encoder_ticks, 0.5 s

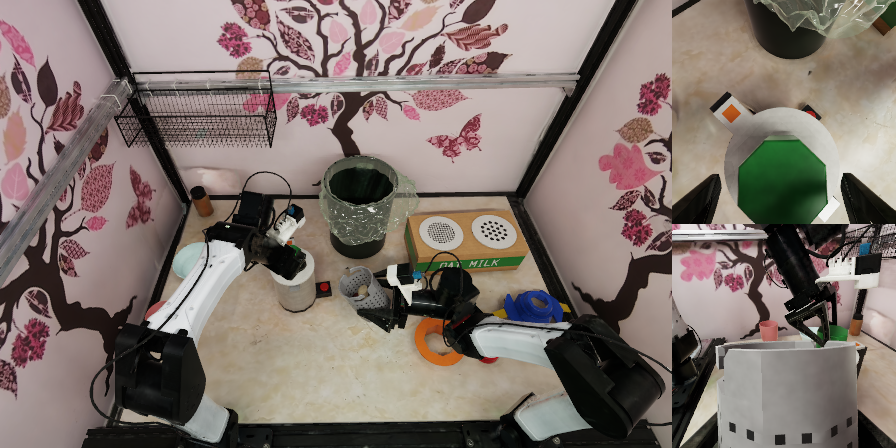R joints 32 85 29 54 -47 0, 247 0 222, 18 98 -2, 98 -18 -1, 76. L joints -14 90 78 -48 13 20, 368 176 199, 42 -33 -84, -61 -79 0, 88. Camera -132 62 905, 65 0 -76, -2 -100 -1
2414,3014,2377,2664,1514,2045,76,1891,3067,2932,1498,2200,2278,88

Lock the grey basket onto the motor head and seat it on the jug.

2414,3014,2377,2664,1514,2045,35,1879,3094,2923,1524,2183,2265,88
